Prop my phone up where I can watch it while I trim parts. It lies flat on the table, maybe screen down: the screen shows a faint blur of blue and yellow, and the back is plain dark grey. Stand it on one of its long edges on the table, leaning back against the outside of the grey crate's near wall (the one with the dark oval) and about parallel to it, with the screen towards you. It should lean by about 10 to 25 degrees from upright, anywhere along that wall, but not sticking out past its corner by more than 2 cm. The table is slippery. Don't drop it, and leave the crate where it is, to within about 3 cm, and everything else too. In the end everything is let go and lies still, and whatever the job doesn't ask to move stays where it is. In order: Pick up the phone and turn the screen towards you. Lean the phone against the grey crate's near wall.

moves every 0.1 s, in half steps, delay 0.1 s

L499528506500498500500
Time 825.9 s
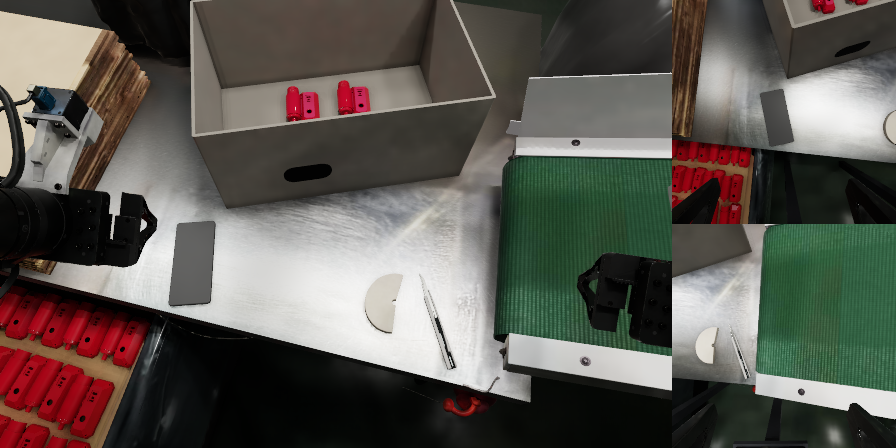C563 R570600284507588547599501483095 L439605305508589545599499484095

L499556513498496500500
L497606521496490499500
L495632532498484500500
L493648541500480502500
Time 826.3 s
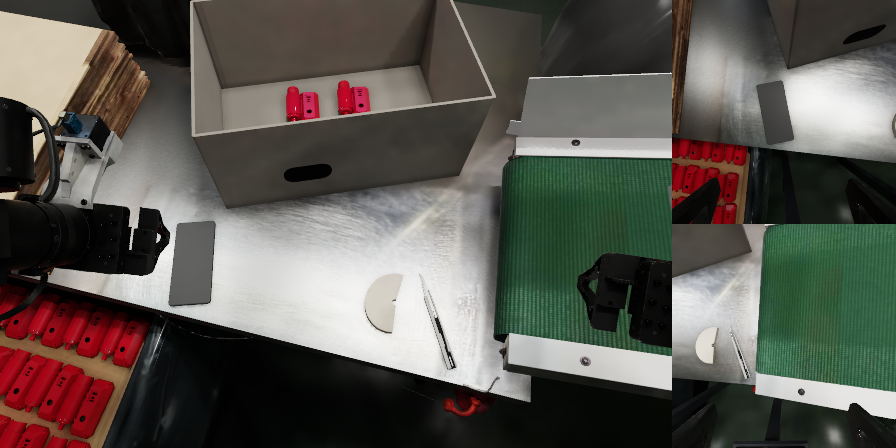C563 R570600284507588547599501483095 L439618305508591540599497486095

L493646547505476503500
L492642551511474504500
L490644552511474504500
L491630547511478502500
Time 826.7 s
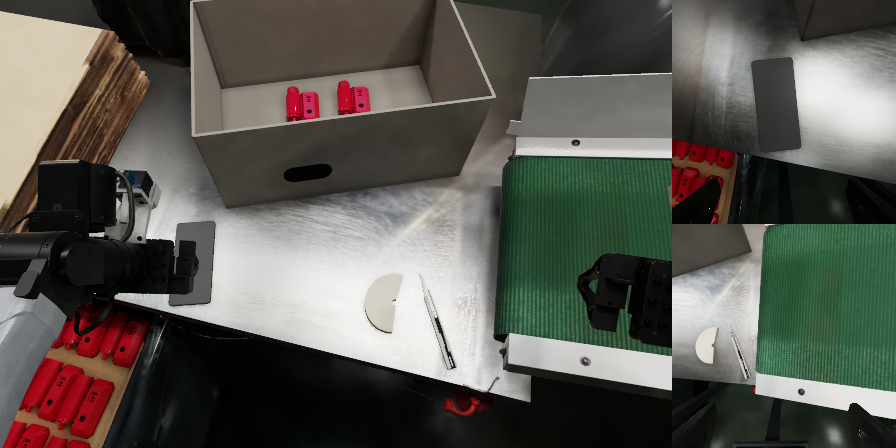C563 R570600284507588547599501483095 L438643306504594535600497494095

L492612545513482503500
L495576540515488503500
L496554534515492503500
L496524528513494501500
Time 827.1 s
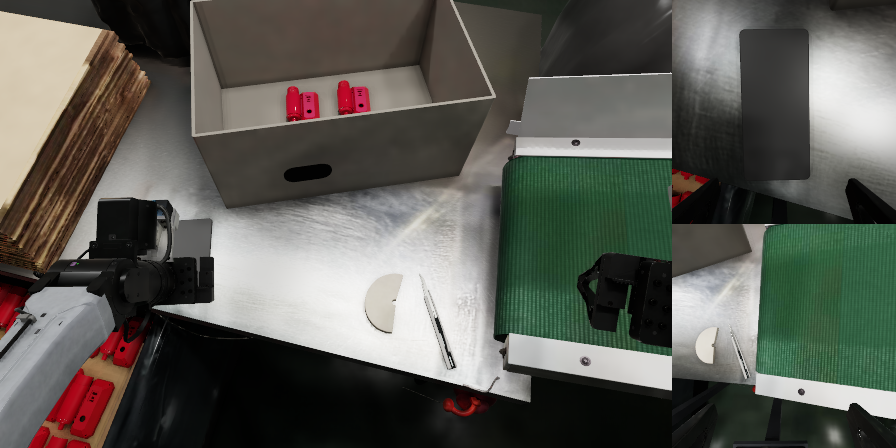C563 R570600284507588547599501483095 L437665309501594534600498503095

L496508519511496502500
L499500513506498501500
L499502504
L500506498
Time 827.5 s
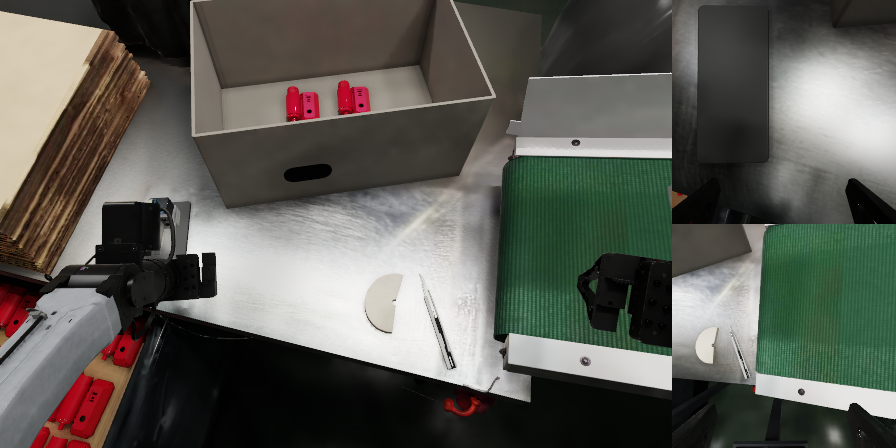C563 R570600284507588547599501483095 L437668313500592539600498504095

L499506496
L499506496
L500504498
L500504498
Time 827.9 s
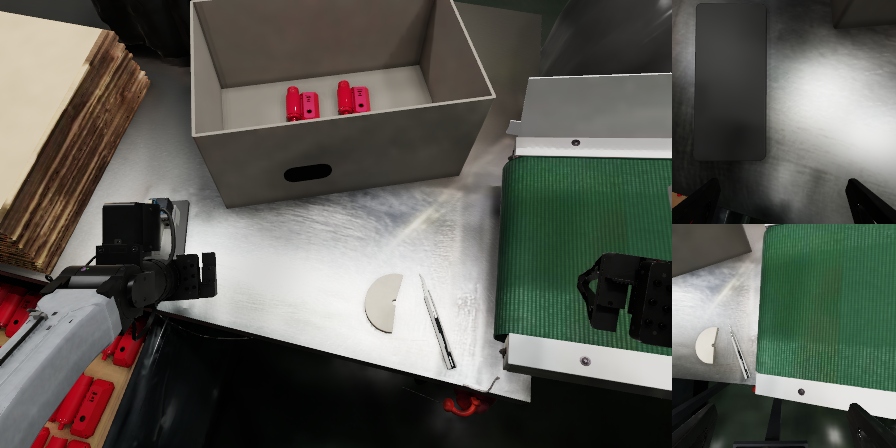C563 R570600284507588547599501483095 L437668313499592540600499505095

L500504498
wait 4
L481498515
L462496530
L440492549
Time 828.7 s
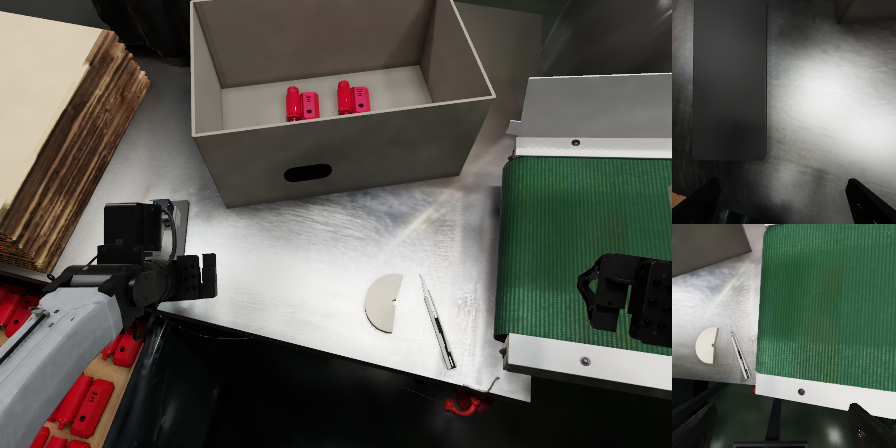C563 R570600284507588547599501483095 L437669313499592539600499505095

L428480569506504499500
L441482565508508498500
L459490553508510498500
L483492533506510499500
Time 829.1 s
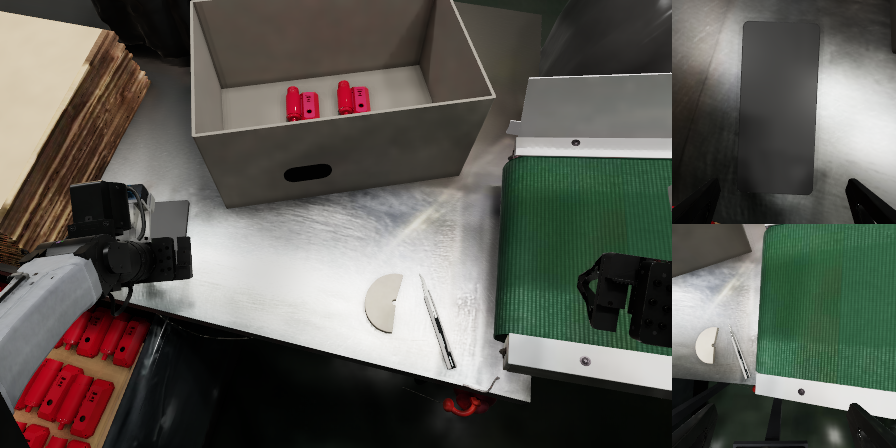C563 R570600284507588547599501483095 L425670319496593536600500509095

L495488524506508499500
L499480521508508498500
L499478521508506498500
L499480521507504496500
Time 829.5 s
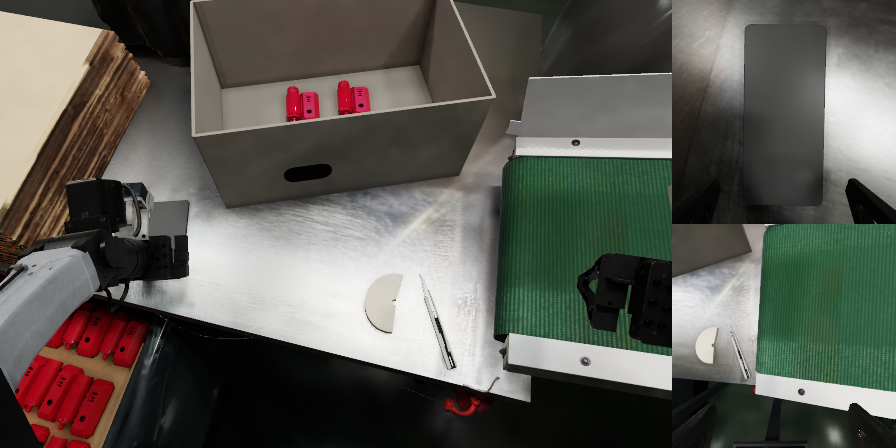C563 R570600284507588547599501483095 L423672321497593536600501506095

L499480521507504496500
L497484515505502497500
L499494506
hold
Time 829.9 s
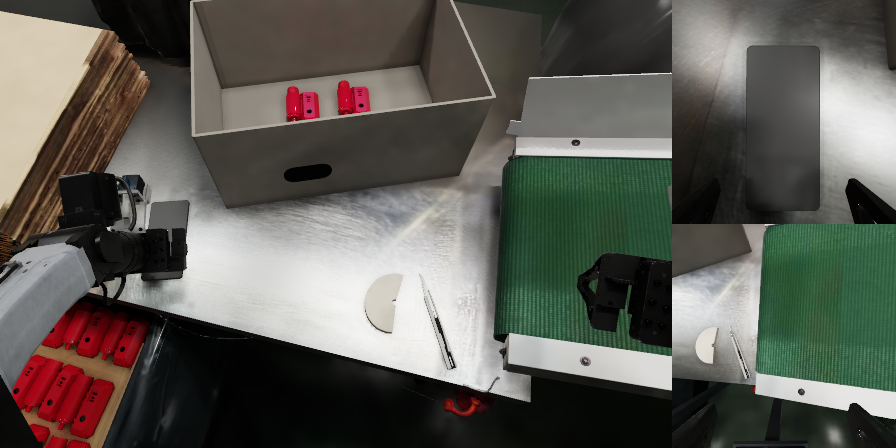C563 R570600284507588547599501483095 L423669323498592539600500505095

hold
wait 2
L498506499
L498512499
L498514499
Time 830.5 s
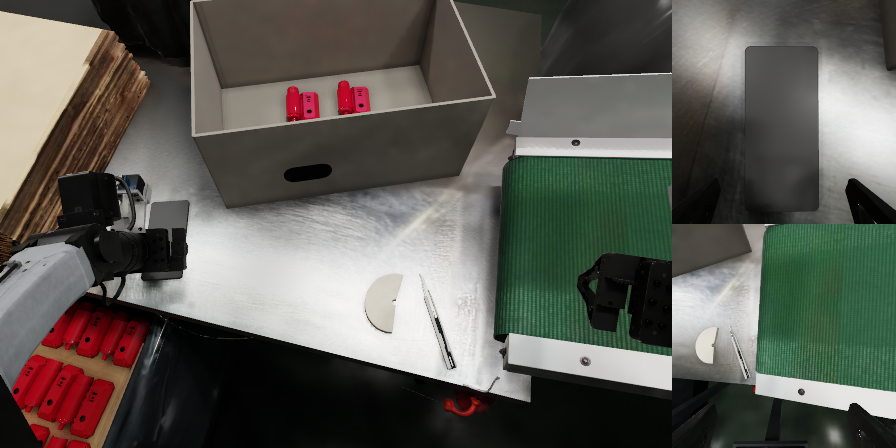C563 R570600284507588547599501483095 L423669323499592539600499504095

L500518498
L499522496
L501524494
L502528489
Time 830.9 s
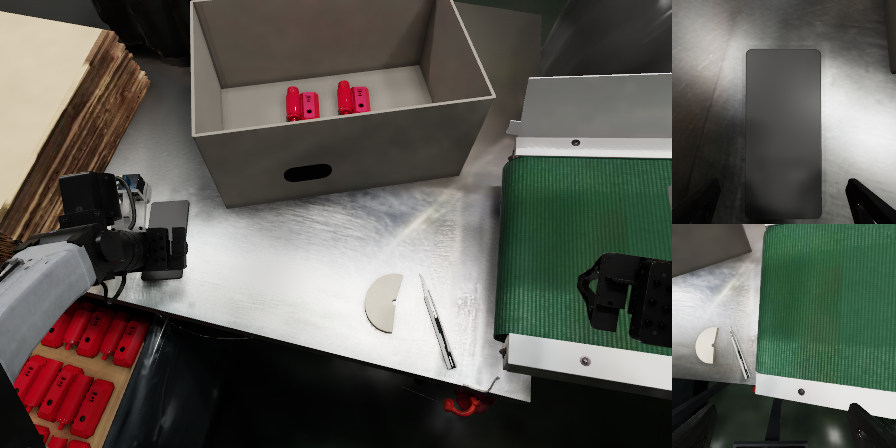C563 R570600284507588547599501483095 L423670325499592540600499505095

L502530489
L502528489
L502528489
L502530489
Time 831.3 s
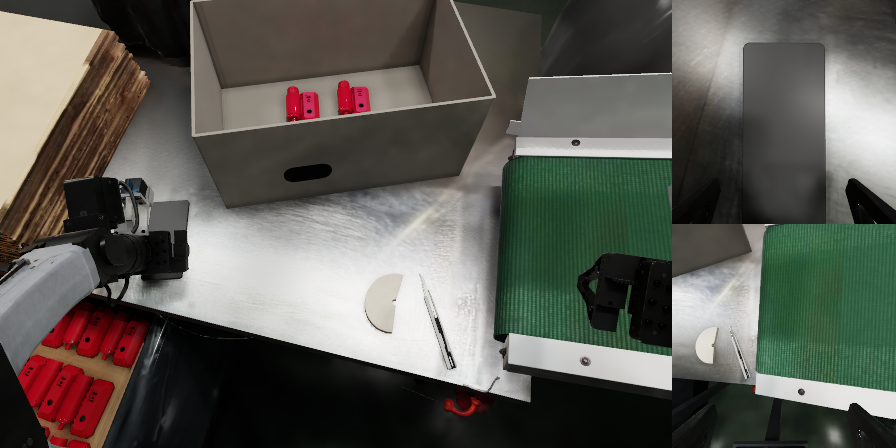C563 R570600284507588547599501483095 L423673324499592539600499505095

L502528489
L502526489
L502524489
L500524492
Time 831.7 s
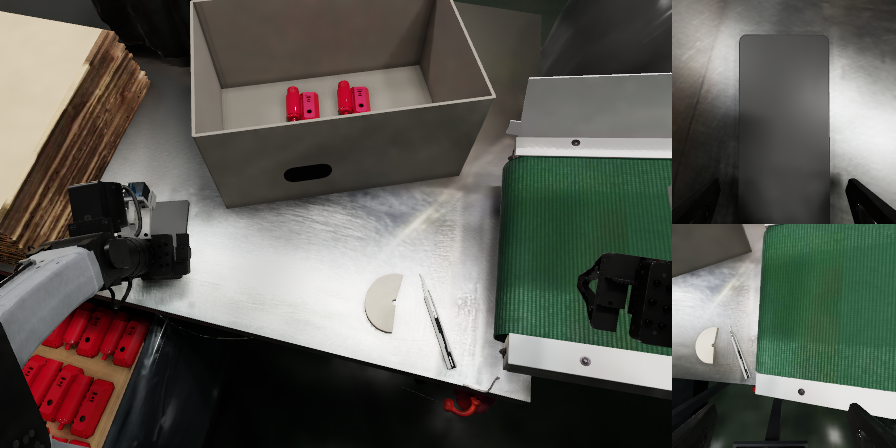C563 R570600284507588547599501483095 L423675324499592539600499505095

L502526489
L502526489
L503526487
L504524489
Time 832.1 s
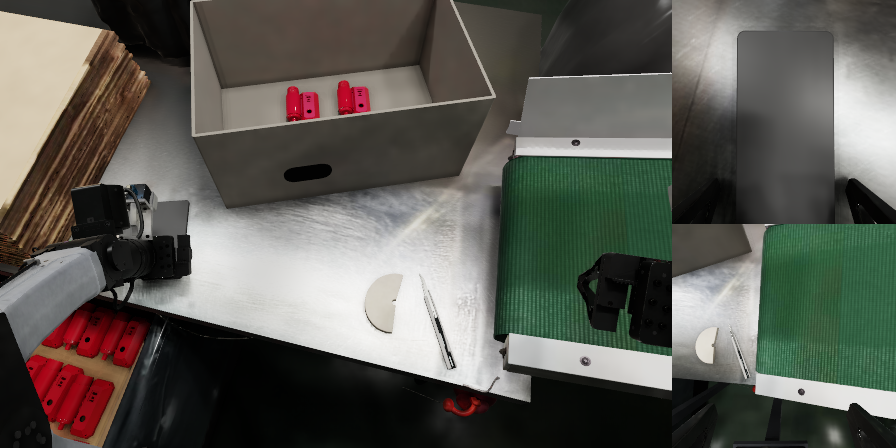C563 R570600284507588547599501483095 L423677325499592540600499505095

L503526487
L503526485496500499466
L504526481494500499466
L507526478493500497482
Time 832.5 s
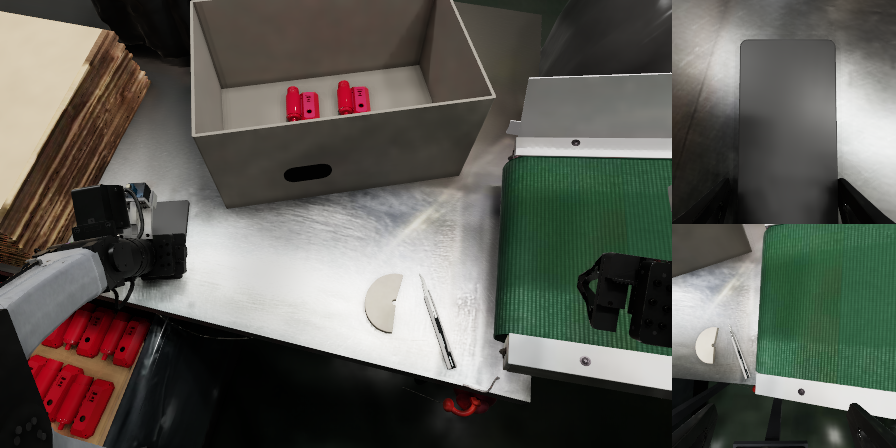C563 R570600284507588547599501483095 L422677326499591542600500505075

L507526476492500500491
L507526476492500500491
L500500500500500500491
hold
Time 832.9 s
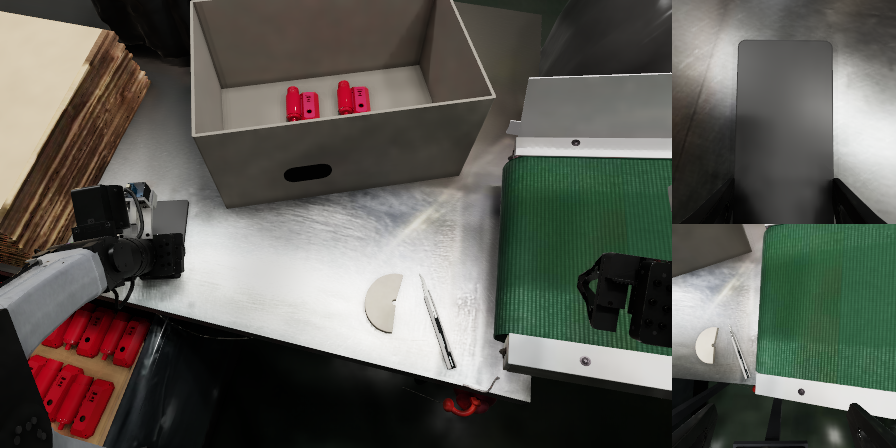C563 R570600284507588547599501483095 L422677326499591542600499504071

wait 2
R476510504508488500500 L505478486500500498490
R450518508516478500500 L508456473501500494490
R415526514533454498500 L534414451504496472490
R394518523550436496500 L559378439509494453490
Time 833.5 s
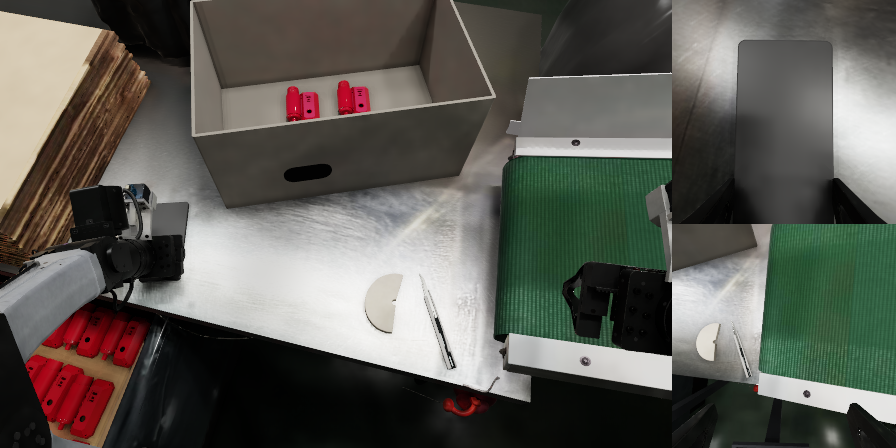C563 R566604284504588548599502489095 L423676324501591541600497505071

R395510533563426495500 L589364442511492434490
R399502542568420494500 L612374445505492419490
R405494549574418493500 L626396450493494409490
R405490549576416490500 L628400457488496406490
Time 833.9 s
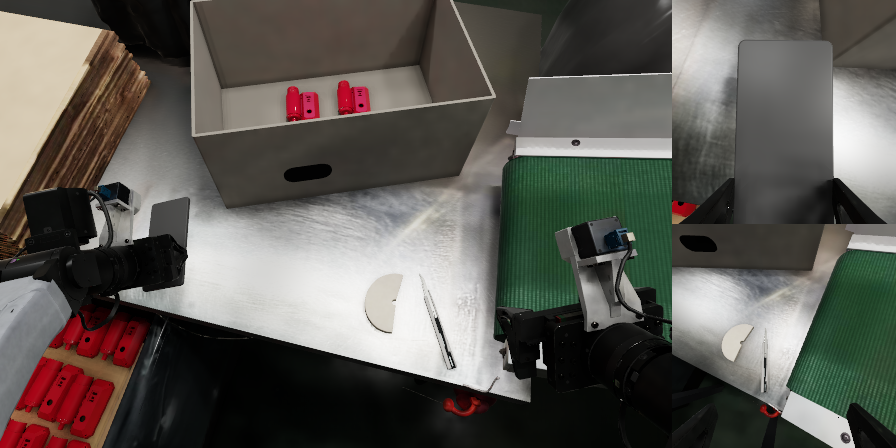C563 R551612283485575564597500523095 L434658315524587544595470508071

R404484545580416489500 L628398466484496405490
R403476542583414486500 L628394470482500406490
R404474537585416486500 L631392471476504409490
R403474533587416486500 L635392470471508410490
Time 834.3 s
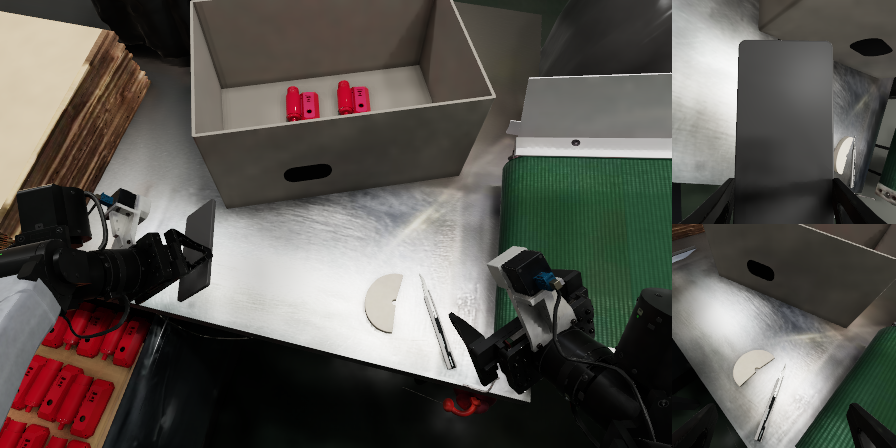C563 R540618286464558573585488552095 L448649310553576537577438517071

R400472530589418487500 L639396469461512413490
R400474528591418487500 L636400468453514415490
R398476528594422488500 L642398466446518418490
R397476526596424490500 L645392463442520421490
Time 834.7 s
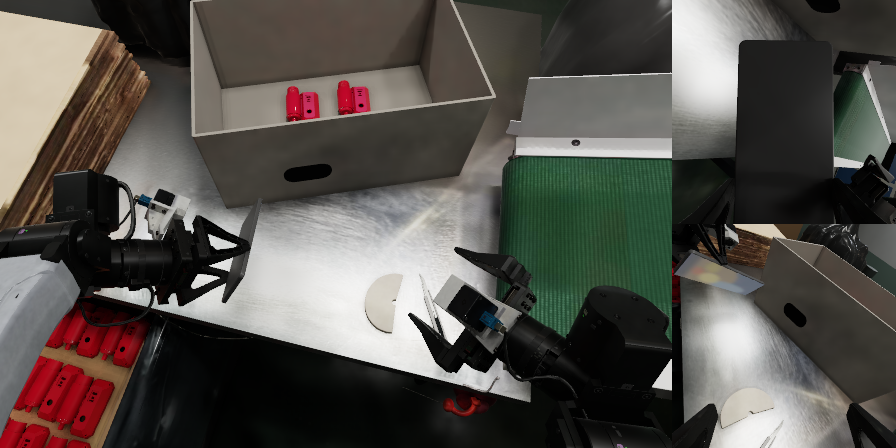C563 R525623291435533568555460573095 L470637306582554520547417530071

R401472524592432490500 L636394468449520432490
R409468522587440494500 L621400471455518441490
R424464516575454495500 L593410484469512454490
R439466510561466498500 L571422489477510464490
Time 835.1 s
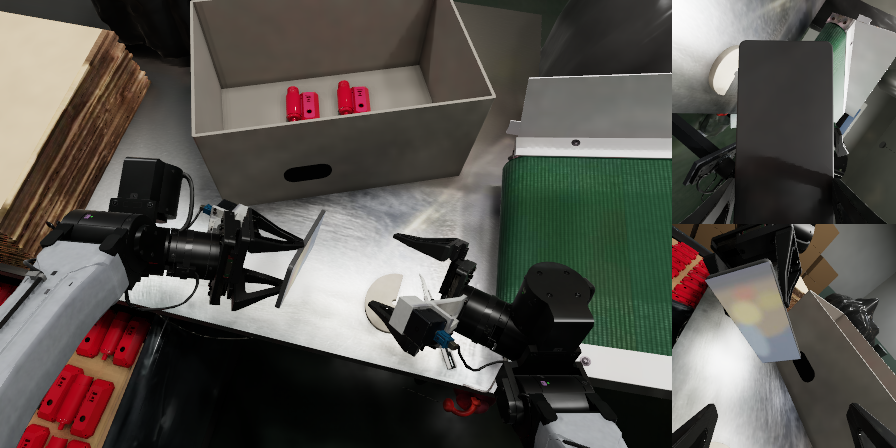C563 R511627296416516551530434569095 L491627301594533500529417549071

R462464505545478500500 L543440490488506474490
R480464503531488501500 L524452488493506481490
R490468500521492501500 L511460487500506484490
R492474500515494501500 L508462484503508485490
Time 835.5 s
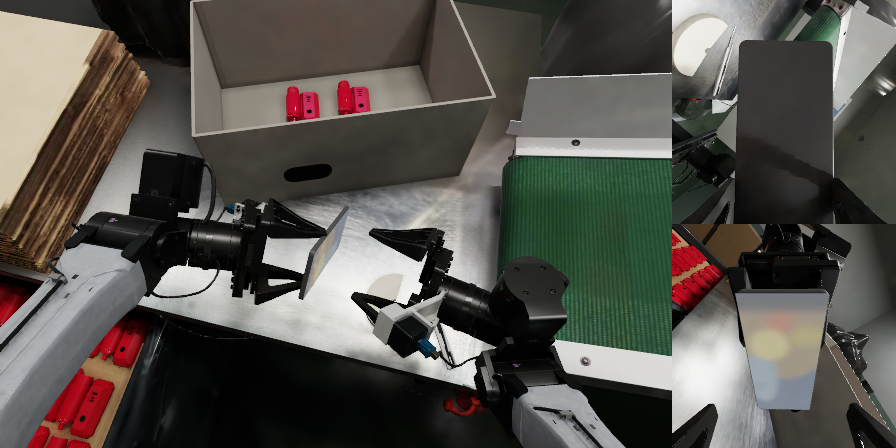C563 R506626297411508545523423559095 L497623302597526498522421556071

R494480499511494502500 L508464482505508486490
R494482499506494501500 L508466482505508486490
R494486499504496501500 L508468484507508488490
R496492501 L507476486506506490490
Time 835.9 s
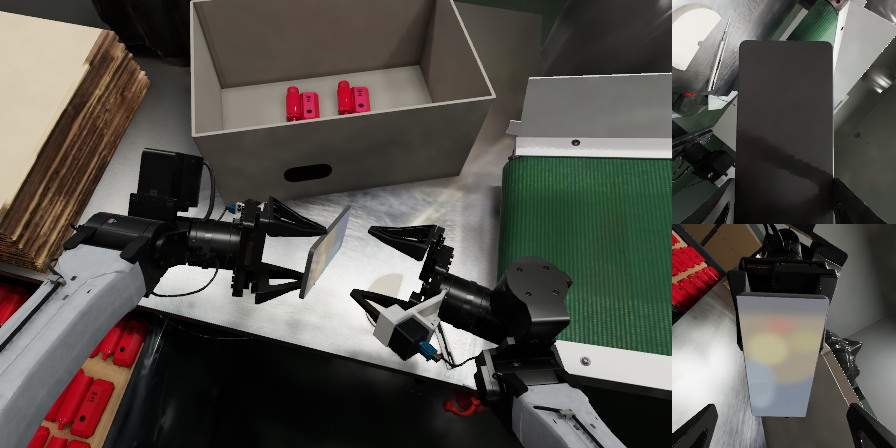C563 R506624297410505544522420556095 L497621301597522497520420556071

L504488491503504495490
hold
hold
L499504502
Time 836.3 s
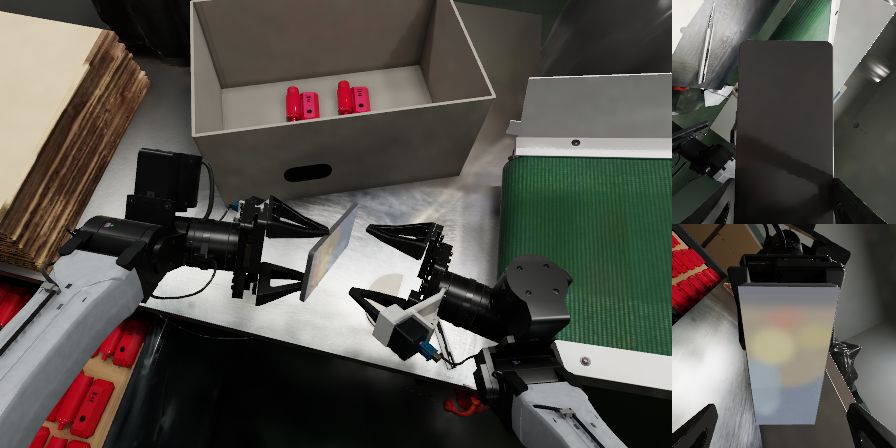C563 R505623297410505543522419555095 L498618299598519495519418554071

L499504502
L499504502
L500504502
L499504502
L499504502
L500504502
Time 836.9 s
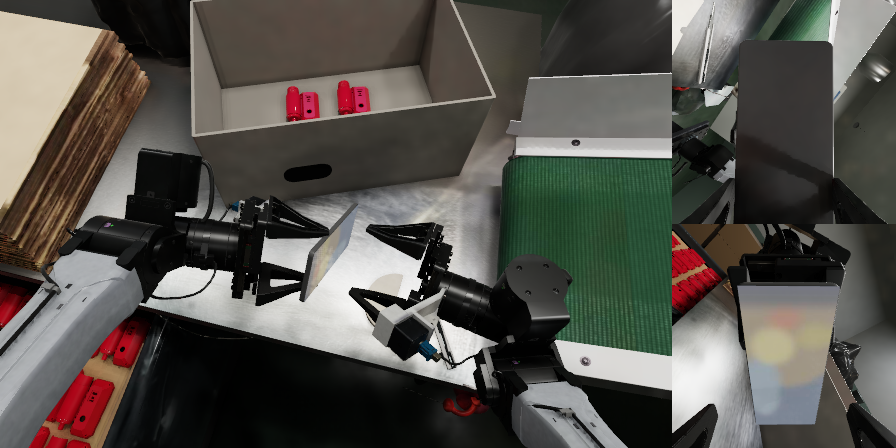C563 R505623297410505543522419555095 L498618299598519495519418554071

L500502502
L499502504
L499502504
L501502504
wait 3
R487500507
R476500512
R471498515
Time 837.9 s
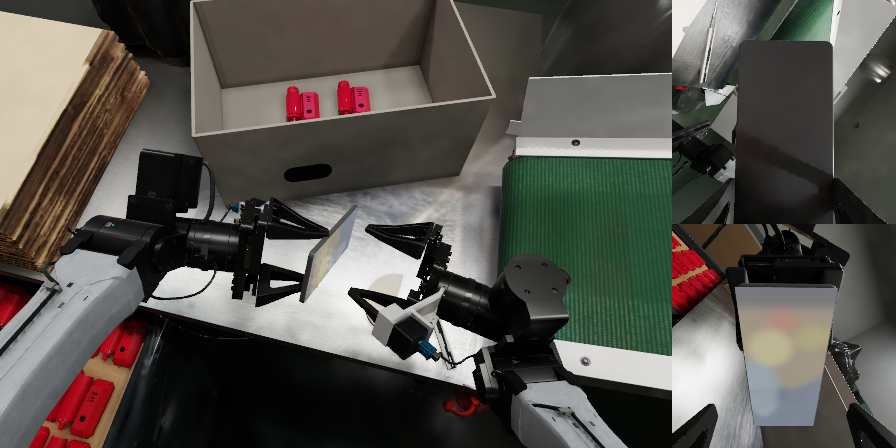C563 R504623297409505542521420556095 L498618299598519494519418554071

R475498516
R481496515
R485496514
R484494512
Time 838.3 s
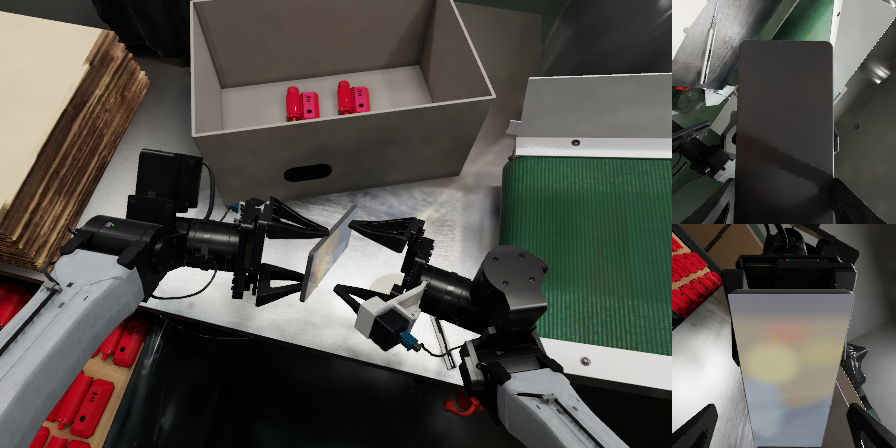C563 R500624299409506541521421558095 L498619299598519495519418555071

R490492511506502501500
R488490509506502501491
R488492511506502501491
R488492509506502501495
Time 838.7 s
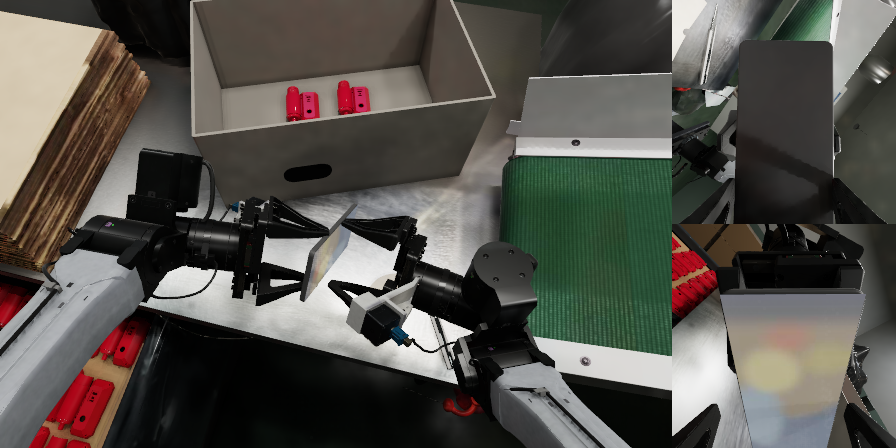C563 R498625300409507541521421558091 L498619299598520495519418554071

R493492506
R499492504
R499490502
R499490502
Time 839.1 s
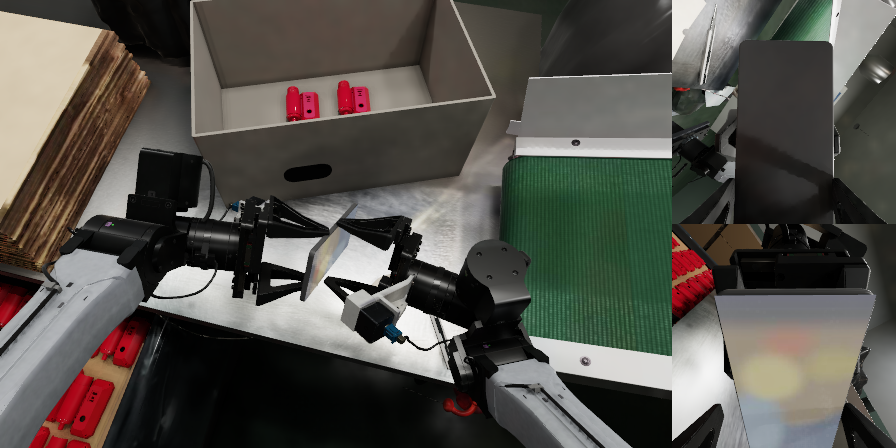C563 R497625300409507542521421558086 L498618299598520495519418554071

R499490502
R498492500
R500494500
R500496500
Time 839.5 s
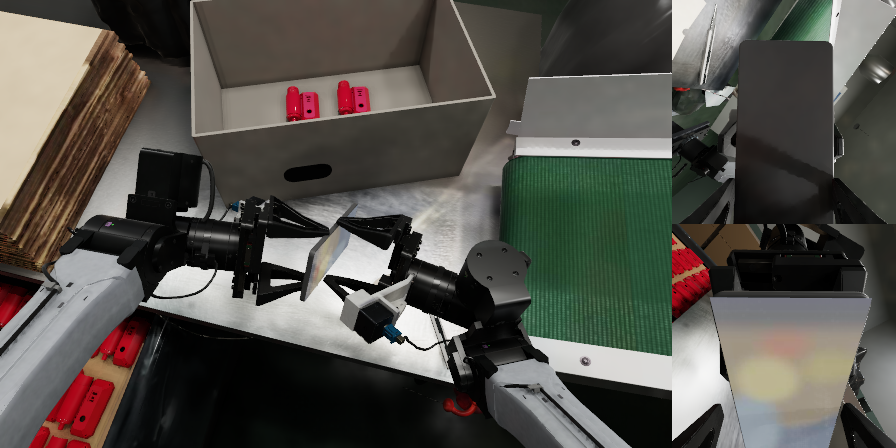C563 R497624301410506542521420556086 L498618299598520495519418554071

hold
hold
hold
hold
R500500500500500500474
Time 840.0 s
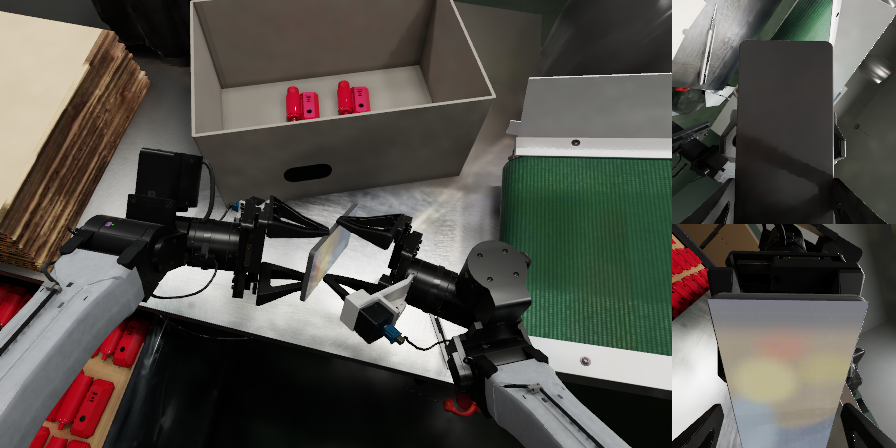C563 R497624301410505542521419555086 L498618299598520495519418554071

R500500500500500500474
R500500500500500500487
R500502498498500500490
R500502498498500500490
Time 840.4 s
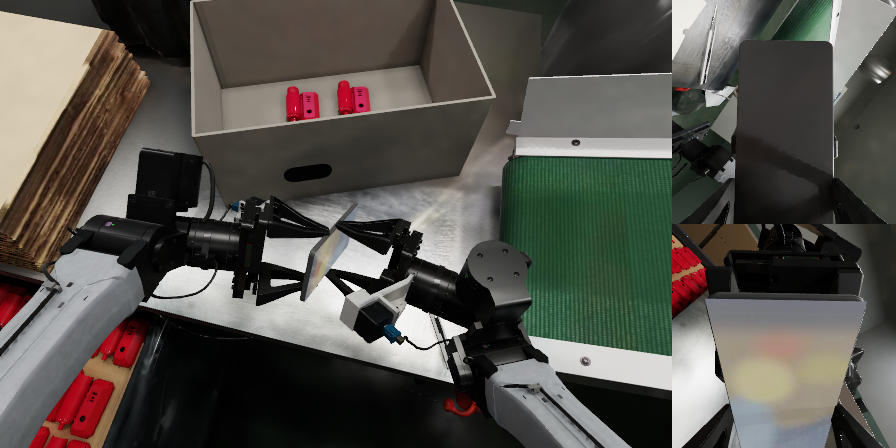C563 R497623301410505543522419555071 L498618299598520495519418554071

R500502498498500500490
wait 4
L498500500500500500525
L498500500500500500525
L496502499500500500517
L495508497
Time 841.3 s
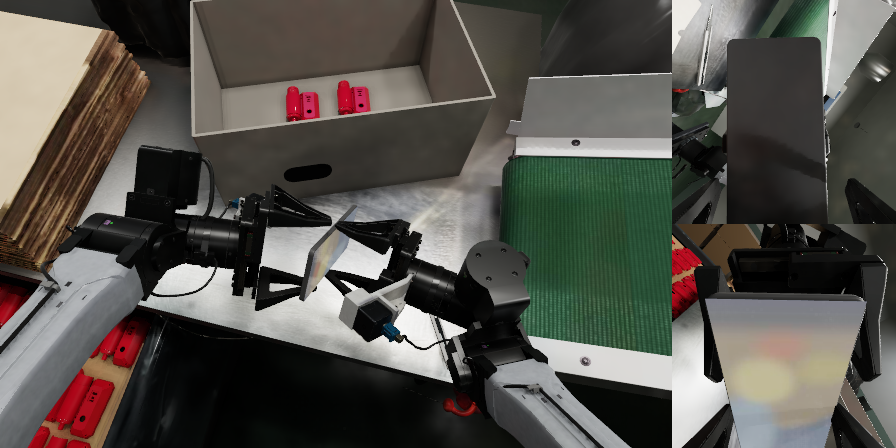C563 R497624301410506543522420557071 L498617300598519495519417553094

L471510507
R502496500 L446510517497498503500
R507518513505504497490 L412510527517490521500
R510538526505508497490 L393514517535482537500
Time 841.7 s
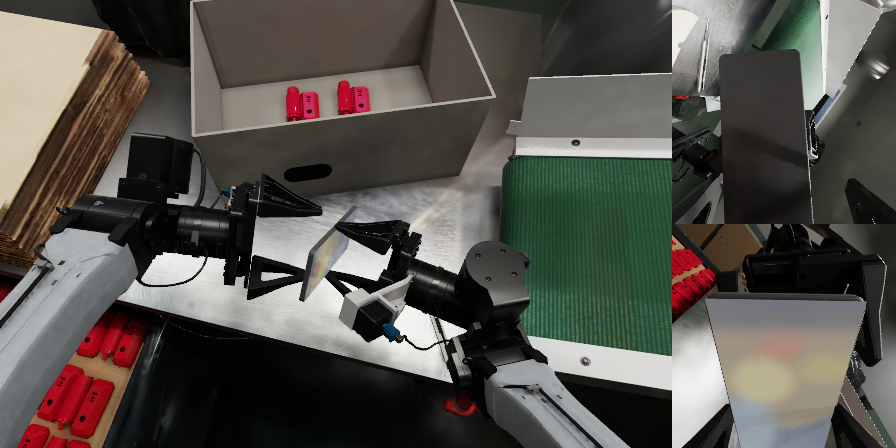C563 R497624301410506543522421557071 L493616304598520497518415549094

R501568564508530484490 L397512498550484554500
R487586593510552473490 L403512490555484565500
R481578609517568459490 L411506488555488575500
R480560616523574451490 L411504490554490582500
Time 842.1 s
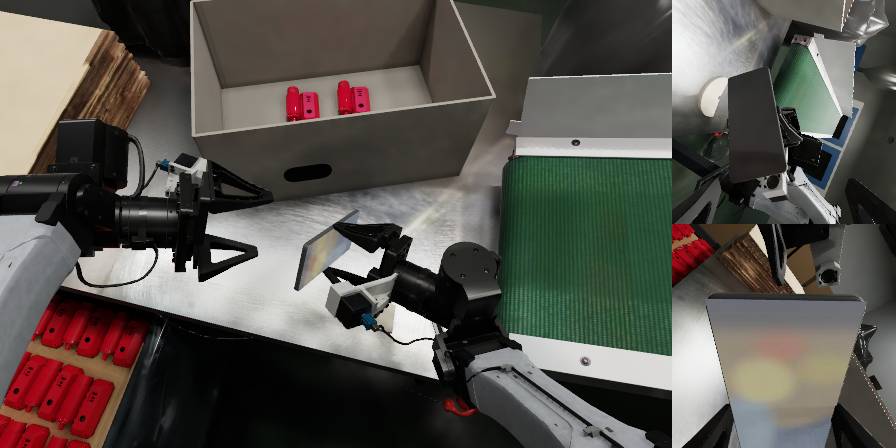C563 R494638308417516554522421557071 L478614309591537515533409526094

R493540625528578444490 L410506493547492587500
R503536627526578438490 L406510492542494591500
R509550625523578433490 L401508489537496594500
R511560623520576429490 L398506485531498597500
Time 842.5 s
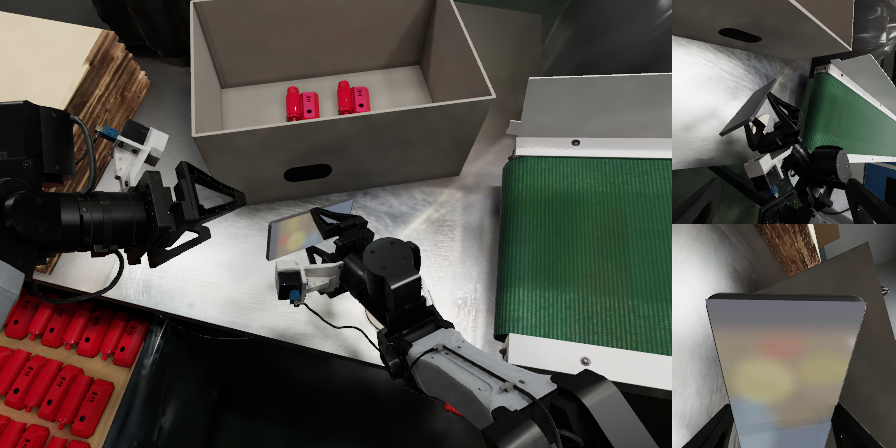C563 R487649322444530577515412544071 L467611310572561534564423501094

R515564616516564437490 L393498480524502603500
R517560607514552445490 L389494475517504605500
R522540585512536464490 L390492471509506599500
R518524568511522479490 L397494463500506588500
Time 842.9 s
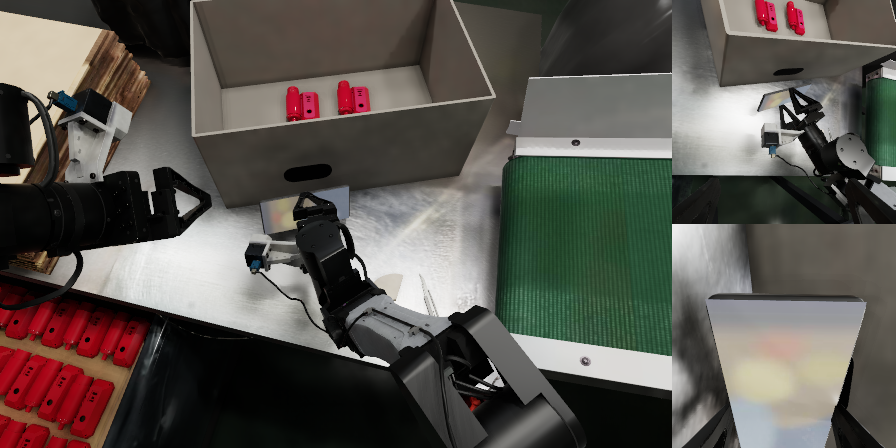C563 R484663338476538589497408539071 L454606310541578547591460488094

R514502542510512489490 L408498460492504572500
R507486529509506496490 L421498461489504558500
R506478523510506498490 L441510469487500540500
R505478521508504500490 L460520477486498528500
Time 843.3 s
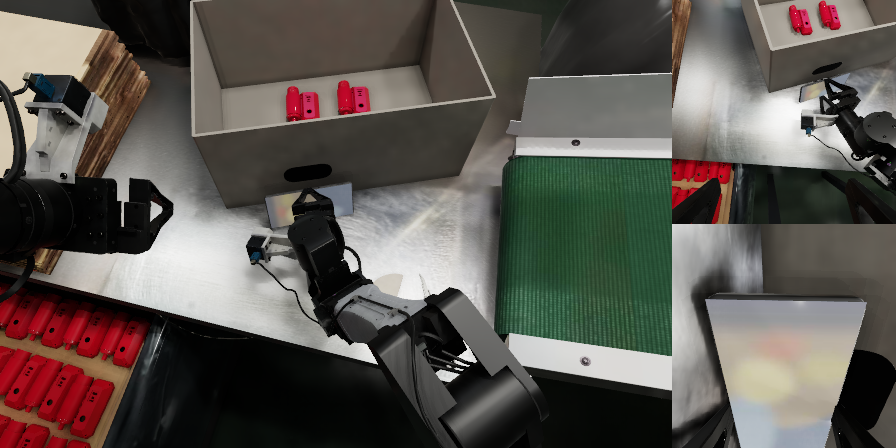C563 R485668342483539591493408538071 L444602308518584551598490482094

R505478521508504500490 L469526481486496518500
R505480519508504500490 L474522484487494513500
R504482518508504500490 L478520485488494511500
R505490511 L478520487488494509500
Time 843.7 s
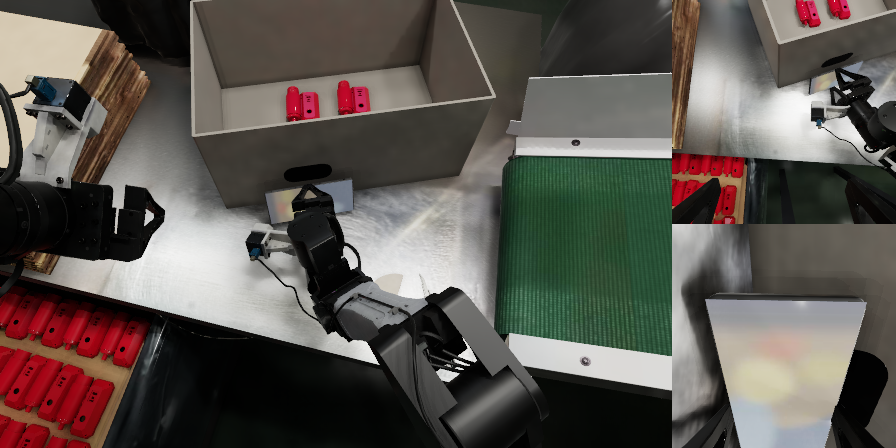C563 R485666343484537591494407537071 L442602306514586549598495481094

R501494506 L483516490491494506500
R499494504 L488512493493496506500
R497492503 L495508495
R497492503 L497506497
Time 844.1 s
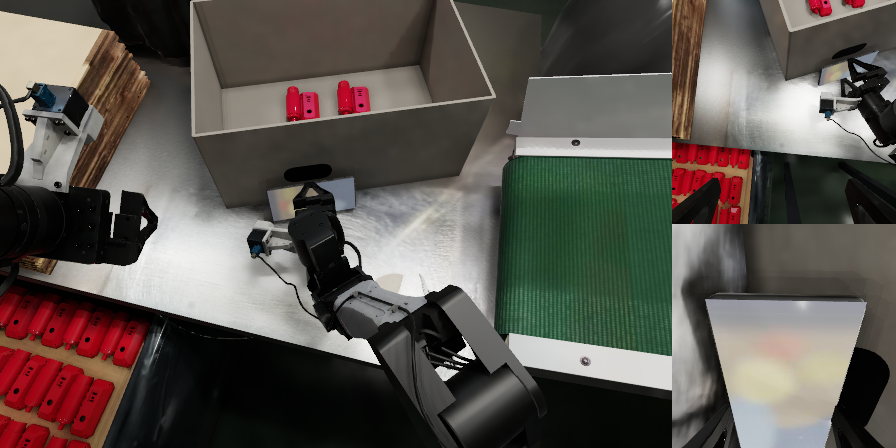C563 R486666344485536592493407536071 L439604305509588546599498483094

R498496500 L502504500
L502504500
L502504501
L502502501
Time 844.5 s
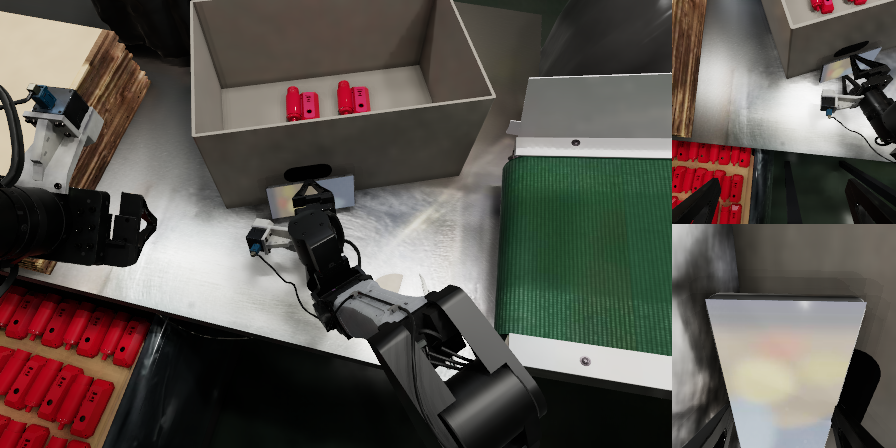C563 R486665345485535593494406534071 L439605305509589545599499484094

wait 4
R500508500
R500514500
R500518500
R500518500
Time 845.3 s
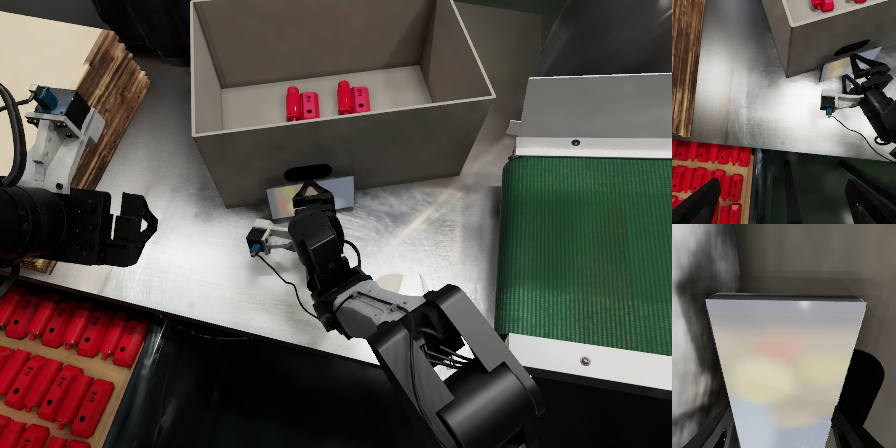C563 R486666345485535593494406534071 L439605305509589545599499484094

R500514500
R500510500
R500510498
R501514498
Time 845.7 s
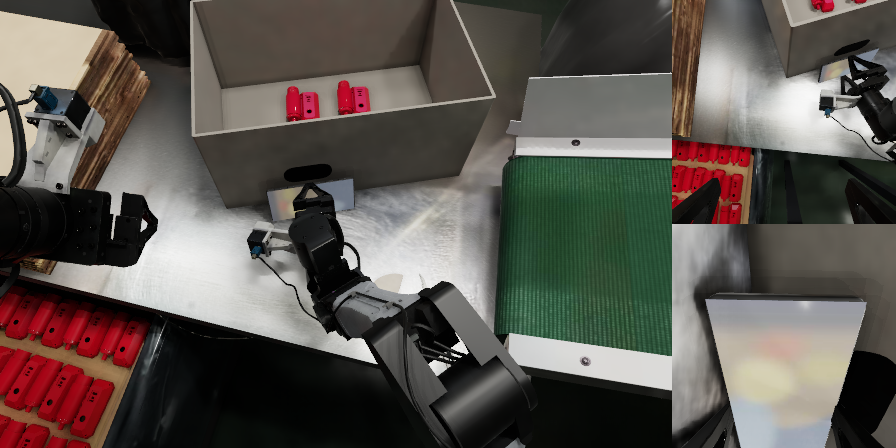C563 R486668345485535593494406534071 L439605305509589545599499484094

R501516498
R501520496
R503520495
R503518495
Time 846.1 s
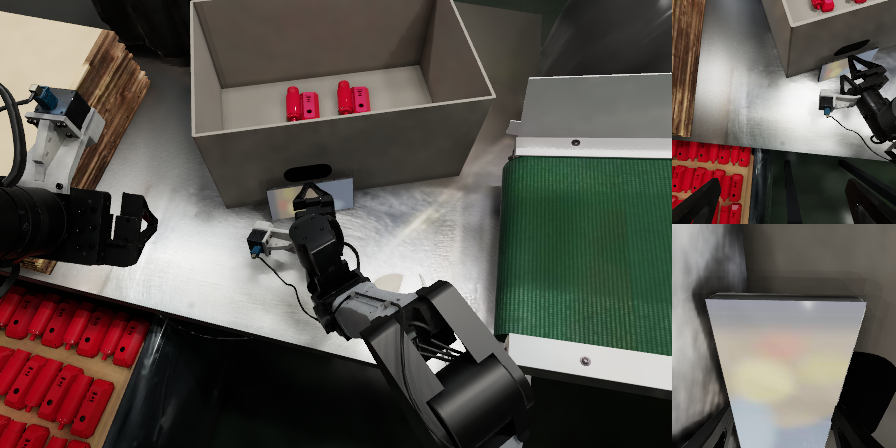C563 R485668345485533593495406532071 L439605305509589545599499484094

R503518493495498497490
R503520493493498497490
R503520493493498497490
R503520493495498497490
R503518493495498497490
R503518493495498497490
R503518493493500497490
